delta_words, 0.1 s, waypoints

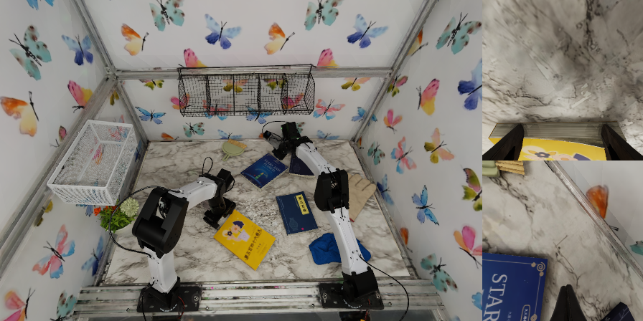R 174 827 761, -26 77 58, 65 -31 70, 0. L -76 853 395, 13 99 -9, 60 -1 80, 79. Camera 878, 0 77 64, 100 0 0

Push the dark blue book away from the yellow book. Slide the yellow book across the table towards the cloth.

R up 2 away 1 tipaway 0 L right 2 down 4 near 6 tipnear 1 cw 1 open 1
